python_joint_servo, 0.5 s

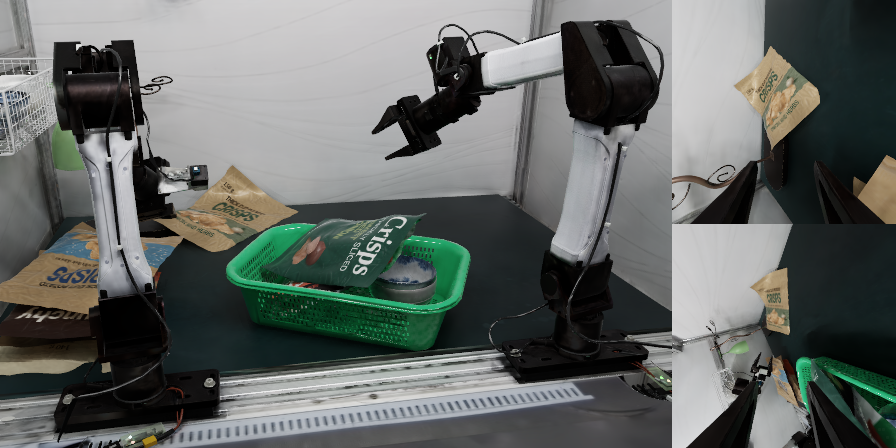R joints 15 87 72 -24 -28 73, 395 -116 249, 54 62 -56, -42 -38 -82, 48. L joints 8 98 58 -2 27 94, 457 296 138, 73 -35 -58, -63 -4 -77, 56. Camera -674 168 507, 92 -16 -36, -17 -98 0
right.servo_j([0.256, 1.511, 1.249, -0.421, -0.486, 1.281])
right.gripper.move(0.048)
left.servo_j([0.135, 1.705, 1.013, -0.029, 0.468, 1.638])
left.gripper.move(0.056)

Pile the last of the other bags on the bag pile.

right.servo_j([0.260, 1.478, 1.229, -0.365, -0.450, 1.304])
left.servo_j([0.127, 2.002, 1.298, -0.039, 0.509, 1.892])
